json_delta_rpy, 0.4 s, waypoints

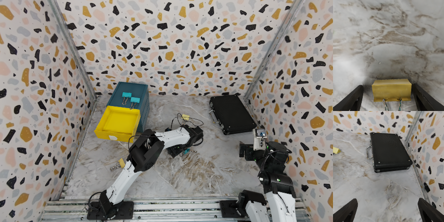R 233 -347 210, 88 -14 -46, -7 -98 16, 89. L 309 3 14, 29 27 -92, 65 -76 -2, 73. Camera -147 76 874, 66 -3 -75, -1 -100 3

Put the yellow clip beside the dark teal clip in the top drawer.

{"right": {"position": {"x": 0.1, "y": 0.2, "z": 0.1}, "rotation": {"roll": 0.1, "pitch": 0.0, "yaw": 0.1}}, "left": {"position": {"x": 4.3, "y": -1.3, "z": -1.7}, "rotation": {"roll": 0.2, "pitch": -0.9, "yaw": -1.0}, "grip": 0.15}}
